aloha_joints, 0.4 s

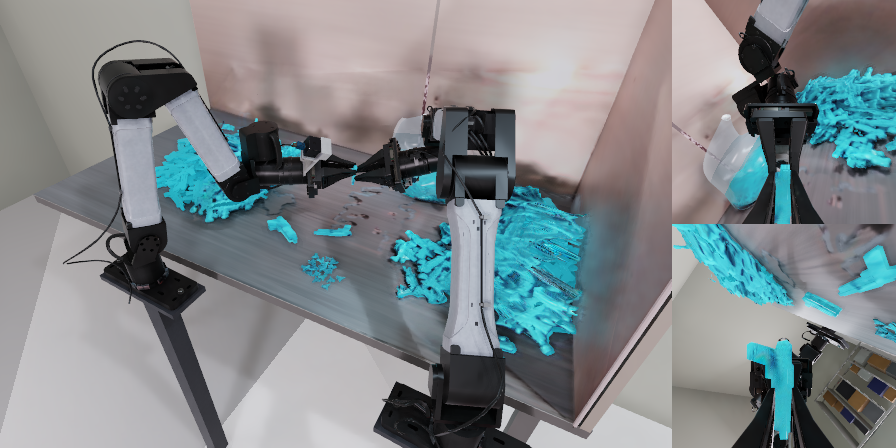R joints 24 135 113 -62 -72 58, 363 30 153, -36 88 -30, -66 -47 -59, 16. L joints -27 100 29 71 29 35, 339 41 174, 55 -83 0, -68 -45 -57, 14. Camera -314 -297 602, 68 39 -62, 50 -87 0
[-0.475, 1.743, 0.508, 1.231, 0.511, 0.606, 0.15, 0.420, 2.353, 1.977, -1.086, -1.260, 1.017, 0.17]

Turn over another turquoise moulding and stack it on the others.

[-0.474, 1.743, 0.508, 1.233, 0.506, 0.606, 0.13, 0.420, 2.355, 1.979, -1.079, -1.264, 1.018, 0.09]
